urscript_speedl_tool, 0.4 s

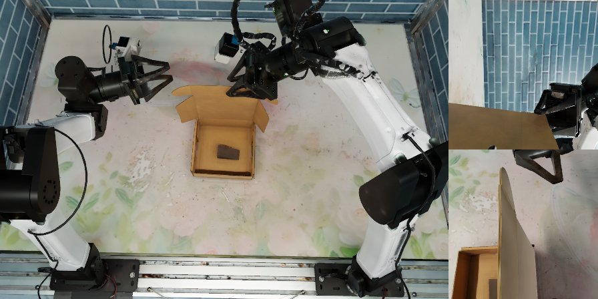R 20 603 374, -74 68 2, 7 5 100, 32. L -128 632 424, 97 -1 26, -3 -100 4, 42. Camera 839, 0 93 36, 100 0 0

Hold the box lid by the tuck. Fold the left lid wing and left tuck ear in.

speedl(in_tool([0.006, -0.024, 0.001, -0.13, 0.01, -0.18]), a=5) # right
rq_move(255) # right
speedl(in_tool([-0.061, 0.004, 0.050, -0.07, 0.15, 0.18]), a=5) # left
rq_move(137) # left
